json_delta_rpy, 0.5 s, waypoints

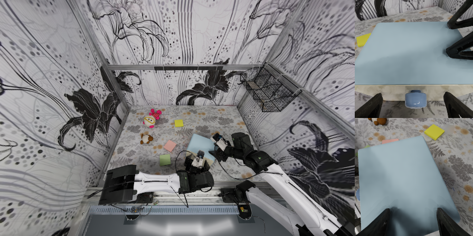R 216 -160 180, 48 54 -70, 74 -67 0, 66. L 166 -65 141, 80 -35 -48, -41 -91 -2, 88. Camera -55 59 799, 64 0 -77, -1 -100 0

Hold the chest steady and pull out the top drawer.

{"right": {"position": {"x": -10.3, "y": -3.8, "z": -25.4}, "rotation": {"roll": -2.5, "pitch": 4.1, "yaw": 0.8}, "grip": 0.73}, "left": {"position": {"x": -0.3, "y": -1.1, "z": 0.9}, "rotation": {"roll": -0.2, "pitch": 0.3, "yaw": -0.1}, "grip": 0.52}}
